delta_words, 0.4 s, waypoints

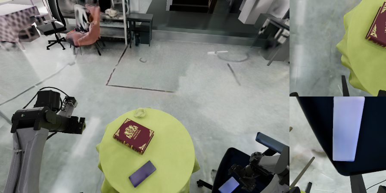R 592 947 224, -7 100 -4, 54 1 -84, 87. L -311 536 340, 1 89 46, 100 2 -6, 92. Camera 850, 2 71 71, 100 -2 0

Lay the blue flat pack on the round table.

R right 14 down 6 away 1 tipaway 1 cw 3 tipright 4 open 1 L right 0
